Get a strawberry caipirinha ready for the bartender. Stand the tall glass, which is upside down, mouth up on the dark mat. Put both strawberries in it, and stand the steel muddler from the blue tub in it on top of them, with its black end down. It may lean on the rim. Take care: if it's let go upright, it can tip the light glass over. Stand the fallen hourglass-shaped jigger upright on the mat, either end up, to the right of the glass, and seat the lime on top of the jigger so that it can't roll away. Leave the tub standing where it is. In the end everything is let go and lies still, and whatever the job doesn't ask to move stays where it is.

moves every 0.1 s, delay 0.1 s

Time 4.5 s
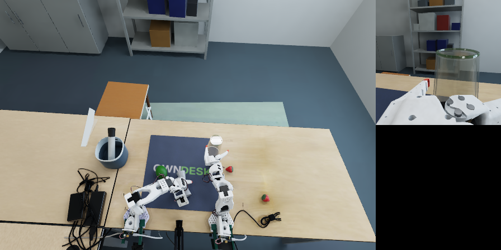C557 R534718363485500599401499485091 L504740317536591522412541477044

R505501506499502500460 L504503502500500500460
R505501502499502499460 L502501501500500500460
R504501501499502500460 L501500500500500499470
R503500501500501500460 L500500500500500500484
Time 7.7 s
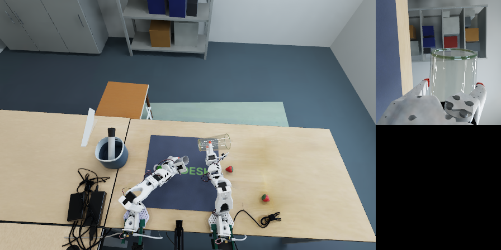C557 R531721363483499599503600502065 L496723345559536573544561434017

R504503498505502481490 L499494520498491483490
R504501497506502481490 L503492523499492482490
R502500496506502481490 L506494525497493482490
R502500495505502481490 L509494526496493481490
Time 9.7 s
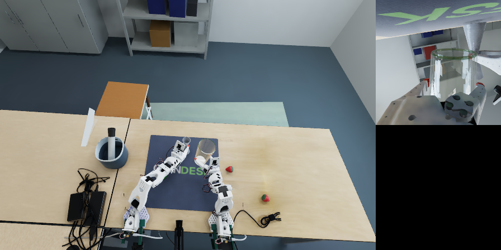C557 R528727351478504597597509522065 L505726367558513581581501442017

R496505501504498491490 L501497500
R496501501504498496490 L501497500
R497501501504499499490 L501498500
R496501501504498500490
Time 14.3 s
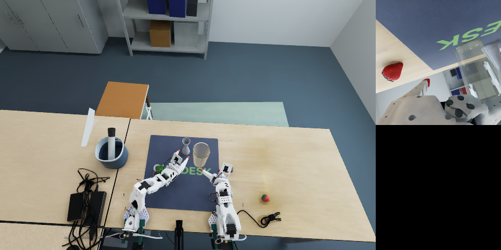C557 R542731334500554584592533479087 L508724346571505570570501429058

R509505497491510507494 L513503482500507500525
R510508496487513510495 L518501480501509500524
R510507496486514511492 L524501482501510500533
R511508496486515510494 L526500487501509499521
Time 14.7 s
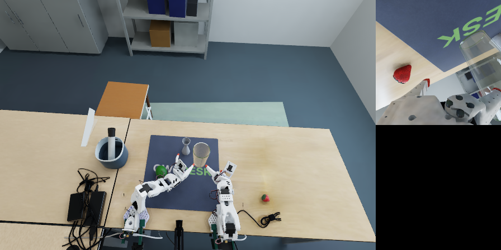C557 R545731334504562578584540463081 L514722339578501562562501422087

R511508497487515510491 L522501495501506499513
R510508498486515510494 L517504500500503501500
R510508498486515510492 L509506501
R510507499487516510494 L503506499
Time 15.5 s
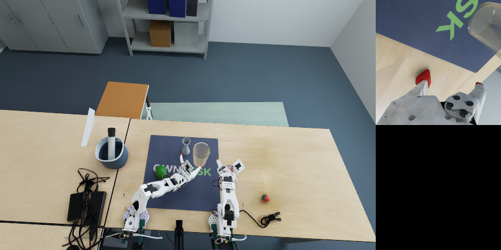C557 R551732335512584553550541423062 L521720338582497558558501418099

R510507498487517508493 L500505499
R510507498487517508500 L501502499
R510507498487517508500 L500502500
R509507497487517507500
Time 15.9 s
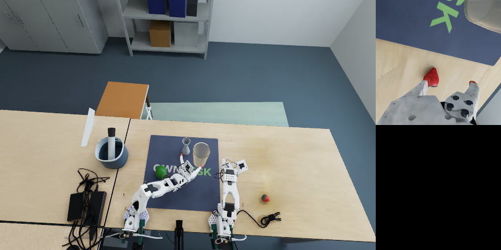C557 R555732336513592536524532409056 L521721338582499557557501418099

R510507497488518507500
R510508497488518507500
R506507497491511504500
R506507497491511504500
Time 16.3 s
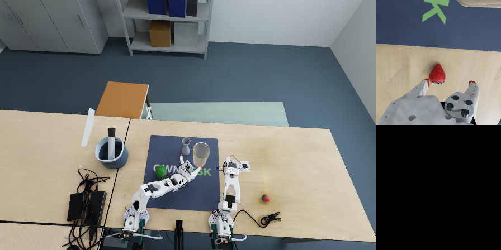C557 R557732336513596526508525403056 L521721338582499557557501418099

R508507496489515505500
R507507496490512504500
R505506496492509503500
R505507495492510503500
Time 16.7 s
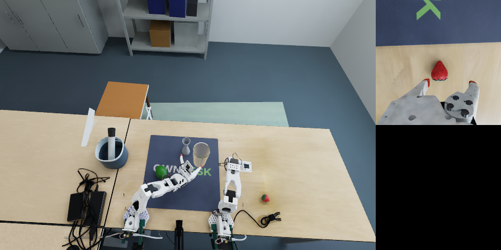C557 R559732336512598516493517402056 L521721338582499557557501418099

R504507496493508502500
R503506496495504502500
R502505496496503501500
R502506495496503501500
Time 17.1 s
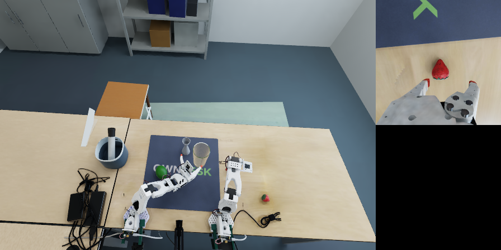C557 R559732336511598513489514402056 L521721338582499557557501418099

R502506495496503501500
R502506495496503501500
R501505497497501501500
R501503498
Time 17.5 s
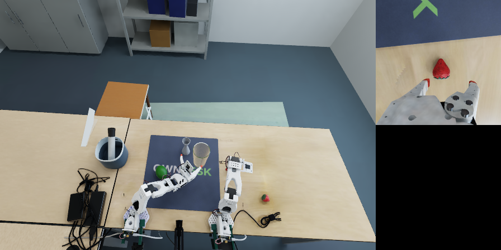C557 R560733336511599511487513402056 L521721338582499557557501418099

R501502498
R500501499
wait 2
L505500506
L509501512500498500500
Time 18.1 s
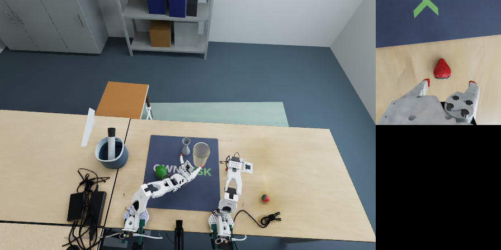C557 R560733336511599511486512402056 L522722339582500557557501418099

L512500516
L513499516
R501507501 L509498513500498500495
R502514503 L505499511500498500495
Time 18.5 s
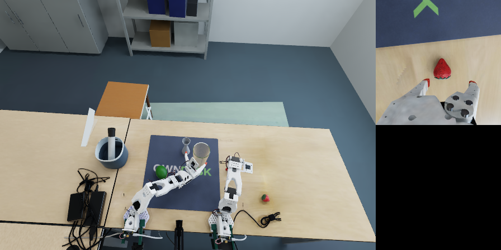C557 R560735335511599509486511402056 L528722343582500558558501418097

R502519504 L502499508500499499460
R502520505 L500499504500499500460
R501516505500499500495 L499499503500499500460
R499511505500499500495 L500499502500500500460
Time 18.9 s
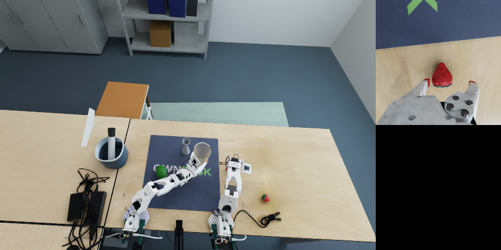C557 R561742337511599508486510401053 L529722345581500559559501419071

R499505504500499500460 L500499501500500500460
R499501503501499500460 L500499501500500500460
R499500502501499500460 L500487501501500499490
R499500502501500500470 L500475502502500498490
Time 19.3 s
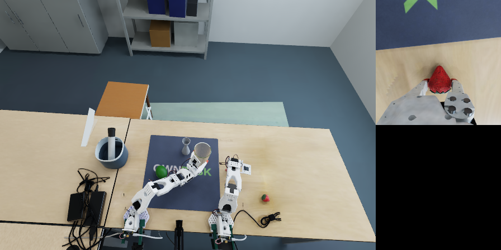C557 R561743337510599507486509401031 L529722345581502559559501419071

R499501502501500500470 L494480498507499502490
R499501502501499500470 L488483494512499504490
R501491502501500500490 L484488493515499506490
R502481500501502500490 L482492492517499508490
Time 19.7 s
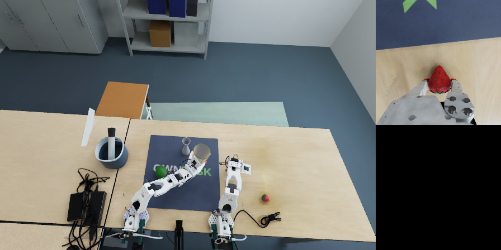C557 R561743338510599508486510401030 L525721343581505559557515420071

R491475496504501500490 L483493492517499508490
R480473494507499499490 L484493492516499507490
R483483494505499500490 L489492496512499504490
R481485492506500501490 L490492497510499503490
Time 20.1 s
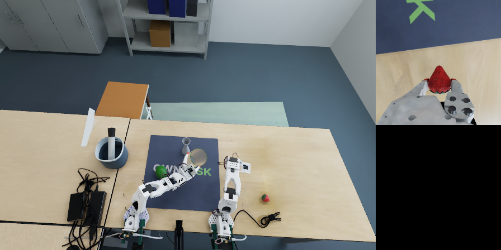C557 R557734336511598515485517403030 L519722339580506559553538424071

R475481489508500501490 L488493495512499504490
R473480488509499502490 L488493494513499504490
R474482487510499503490 L489495494512499504490
R472481487511499505490 L488496495512499505490
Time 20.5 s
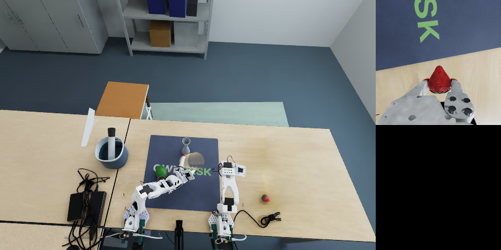C557 R547726332508596528484529406030 L515723336580506560548553430071

R472481486511499506490 L488495495512499505490
R472481485512499508490 L487497493514499506490
R472481485512498510490 L486498492515500506490
R479486488508498509490 L489498495511499505490
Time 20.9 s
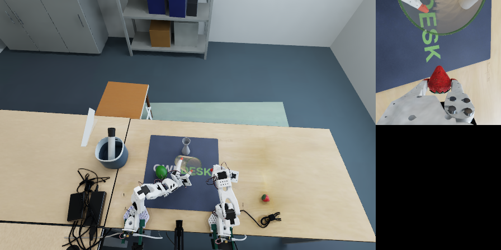C557 R535718327497590544481542411030 L509726333579507561540570441071

R478487487508498511490 L488498494512499505490
R473485484509497515490 L485500491516499507490
R473486483508496517490 L488500493513499506490
R474489484506496518490 L491500496508499505490
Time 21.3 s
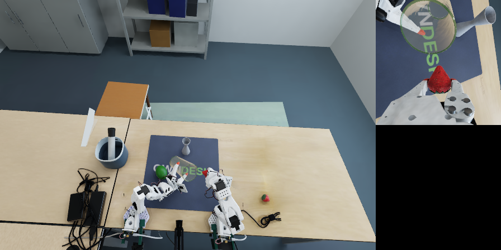C557 R524712320476581553473547416030 L504727329579506561530583454071

R474492486505496519490 L495498499505499502490
R474493487504496520490 L498495501503499499490
R475498489502496518490 L500494501503500497490
R476501492501495516490 L500494501502500498490
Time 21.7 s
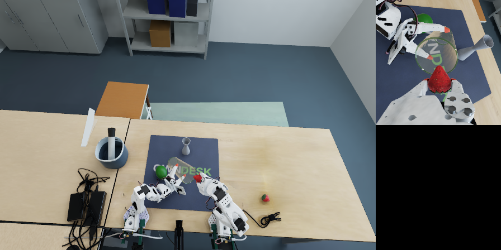C557 R513710315453570553466541415030 L503728329579506562529585455071

R486502495500497509490 L500495501
R492504502500499504490 L500495501
R491506507 L500496501
R491508507 L500497501
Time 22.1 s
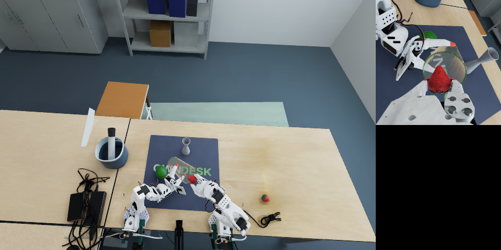C557 R509711316447566554464540416030 L503727329578506562529585456071

R493508506 L500497501
R496505503 L500498500
R497504503499501500490
R497504504
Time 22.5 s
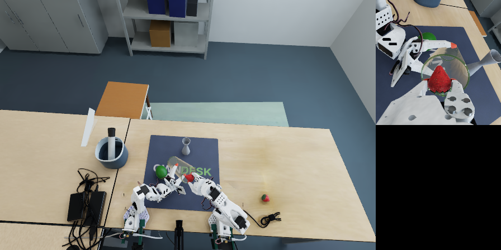C557 R507713318448566554464540416030 L503727329578504562530585456071

R497505505
R497505505
R497505505500501500490
R498503503
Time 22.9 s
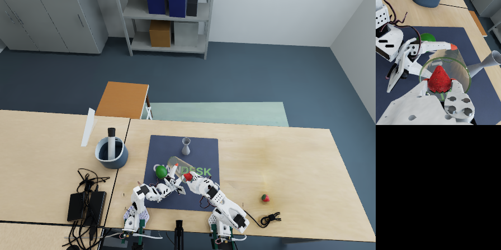C557 R505715320447566554464540416030 L503727329578504562530585456071

R500502501
hold
hold
R498504504
R495508507
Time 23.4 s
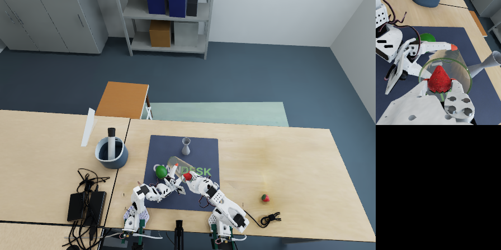C557 R505715320447566554463540416030 L503727329578504562530585456071

R495510507
R496509507
R498505504499501500514
R501502502499501500511
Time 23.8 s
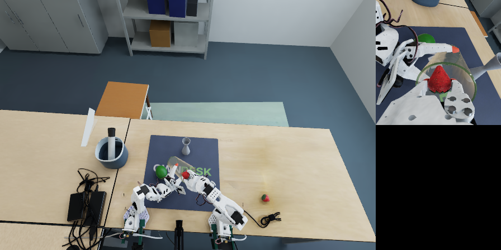C557 R503718323448566554463540416035 L503727329578504562530585456071

R500501500500500500510
R499502499
R504496494
R508491490499499499500
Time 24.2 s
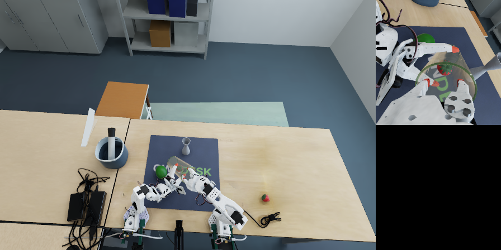C557 R503718322448566554463539416040 L503727329578505562530585456071

R513483484
R516479480
R522481487503501498500
R527486493504504494500
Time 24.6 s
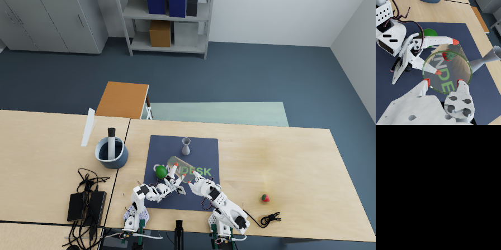C557 R510713316450569552464538415040 L503727329578505562530585456071

R531494504505507489500
R532500511505507485500
R532505515502508483500
R531507517501508483500
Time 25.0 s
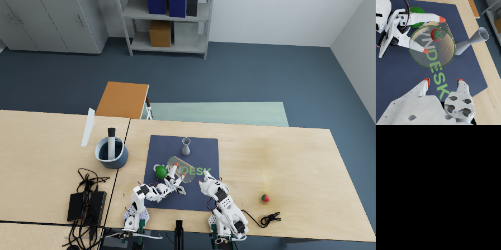C557 R523712320470573561464550422040 L503727329578505562530585456071

R531511517498507483500
R531511516496507484500
R522508511496504489500
R523507509496504490500
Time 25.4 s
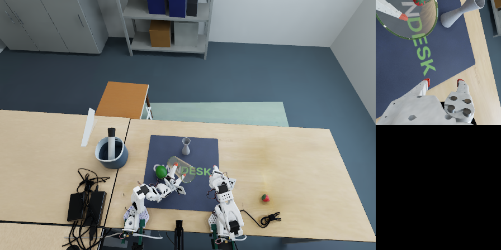C557 R535717326492581559468554422040 L503727329578505562530585456071

R530508510495505488500
R527507508495505490500
R528506504495505491507
R533507501493505490507
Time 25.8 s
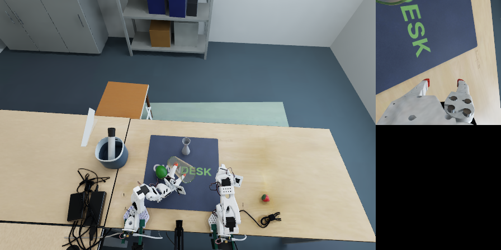C557 R546720328507585552470552420042 L503727329578505562530585456071

R532506500493504491505
R531505496492504493505
R534506493491505493505
R535507491490504494500
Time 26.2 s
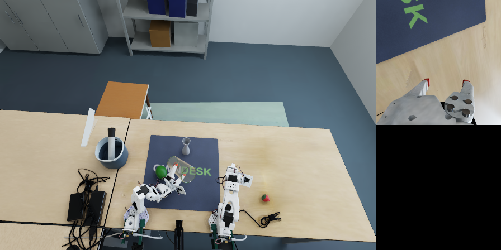C557 R560723327520589541470545416050 L503727329578505562530585456071

R533507488490504496505
R532507486490504497500
R532507484490504498500
R519504491494502499500
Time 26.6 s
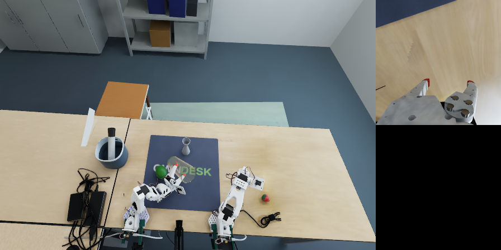C557 R573727322526593525467533412054 L503727329578505562530585456071

R518503489495502500500
R525505483492502500500
R529507479491504501500
R517504488495502501500
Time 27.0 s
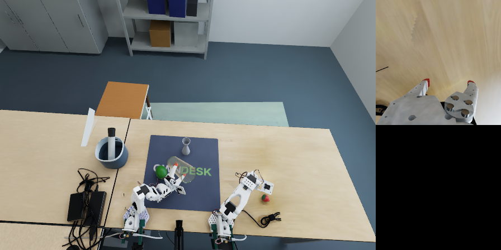C557 R583729316526595515463525410054 L503727329578505562530585456071

R516504486495501502500
R520506480494501502500
R520507479495503503500
R513504486496501502500
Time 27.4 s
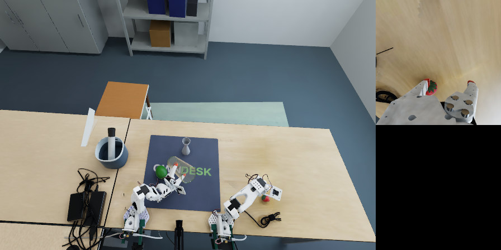C557 R590732309523597507459517410054 L503727329578505562530585456071

R510503488497500502500
R510504488497501502500
R508504489498501502500
R506502491
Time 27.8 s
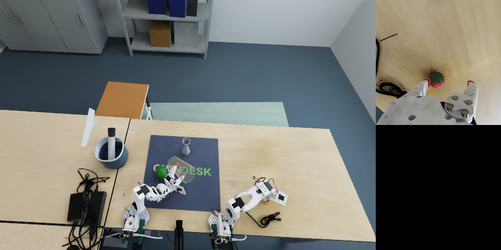C557 R594733304521598504458513410054 L503727329578505562530585456071

R505501492499500501500
R505501493
R505502494499500501500
R504502493
